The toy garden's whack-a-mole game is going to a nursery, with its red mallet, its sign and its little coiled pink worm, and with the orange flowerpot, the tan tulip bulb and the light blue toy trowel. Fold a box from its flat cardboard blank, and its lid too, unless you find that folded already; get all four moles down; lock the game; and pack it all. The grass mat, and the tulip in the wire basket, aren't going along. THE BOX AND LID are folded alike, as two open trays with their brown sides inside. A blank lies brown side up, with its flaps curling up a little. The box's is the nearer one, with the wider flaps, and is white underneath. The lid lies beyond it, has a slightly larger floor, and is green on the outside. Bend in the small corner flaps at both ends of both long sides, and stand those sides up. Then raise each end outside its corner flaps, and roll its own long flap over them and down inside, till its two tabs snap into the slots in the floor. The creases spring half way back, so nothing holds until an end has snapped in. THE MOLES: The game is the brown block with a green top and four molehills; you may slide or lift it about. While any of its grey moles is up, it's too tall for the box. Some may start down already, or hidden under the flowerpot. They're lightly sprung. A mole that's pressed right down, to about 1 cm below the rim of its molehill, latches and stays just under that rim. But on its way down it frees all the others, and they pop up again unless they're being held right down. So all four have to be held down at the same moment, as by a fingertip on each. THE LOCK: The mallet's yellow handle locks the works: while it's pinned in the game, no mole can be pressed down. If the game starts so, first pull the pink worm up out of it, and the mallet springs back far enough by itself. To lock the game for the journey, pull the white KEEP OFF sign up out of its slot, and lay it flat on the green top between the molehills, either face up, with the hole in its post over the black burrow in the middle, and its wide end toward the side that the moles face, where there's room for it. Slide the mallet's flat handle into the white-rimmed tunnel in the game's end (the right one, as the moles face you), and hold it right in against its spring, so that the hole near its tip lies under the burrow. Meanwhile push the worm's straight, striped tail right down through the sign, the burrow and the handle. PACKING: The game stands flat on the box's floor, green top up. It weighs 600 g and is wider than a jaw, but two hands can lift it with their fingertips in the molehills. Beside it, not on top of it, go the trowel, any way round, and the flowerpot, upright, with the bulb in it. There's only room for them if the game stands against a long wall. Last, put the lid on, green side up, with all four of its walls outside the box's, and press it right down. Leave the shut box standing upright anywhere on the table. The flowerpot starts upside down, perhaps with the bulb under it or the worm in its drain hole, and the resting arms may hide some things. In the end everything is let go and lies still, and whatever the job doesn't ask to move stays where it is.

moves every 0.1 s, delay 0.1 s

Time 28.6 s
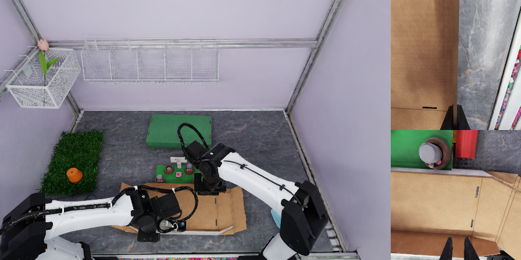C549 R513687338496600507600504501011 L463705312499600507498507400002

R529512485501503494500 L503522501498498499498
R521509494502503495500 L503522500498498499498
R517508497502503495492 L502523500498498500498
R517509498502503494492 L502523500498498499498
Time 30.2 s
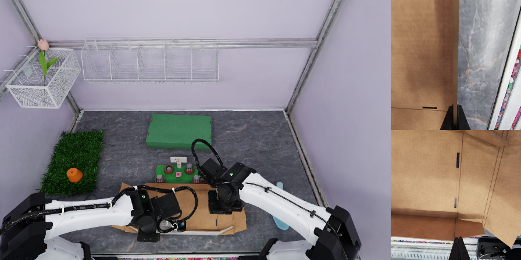C549 R522690324495600505600505501000 L463705312499600507498507400002

R511507509502503493500 L502522500498498499498
R511507509502503493500 L502522500498498499498
R511507509502503493500 L502523500498498500498
R511507509502503493500 L502523500498498500498
R511507509502503493500 L502523500498498500498
R510507508502502493500 L502522500498498499498
R508506507502502494500 L502522500498498499498
R506503506501501496500 L502522500498498499498
R504502505501501498500 L502523500498498500498
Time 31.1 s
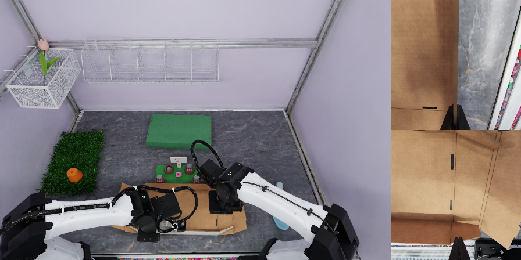C549 R524691325499600506600501500000 L463705312499600507498507400002

R503501504 L502523500498498500498
R503501504 L502523500498498500498
R503501504 L502522500498498499498
R503501504 L502522500498498499498
R503501504 L502523500498498500498
R503501504 L502523500498498500498
R502502503 L502523500498498500498
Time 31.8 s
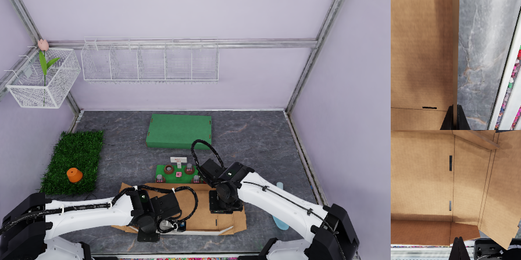C549 R524691326500600506600500499000 L463705312499600507498507400002

R501501502 L502522500498498499498
L502522500498498499498
L502522500498498499498
L502523500498498500498
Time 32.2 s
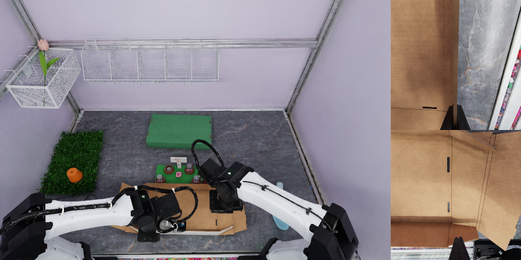C549 R524691326501600506600499499000 L463705312499600507498507400002

R502503486499500499500 L502523500498498500498
R504505471497501500500 L502523500498498500498
R504504472 L502522500498498499498
R503502467497502501500 L502522500498498499498
R503502462496503502500 L502523500498498499498
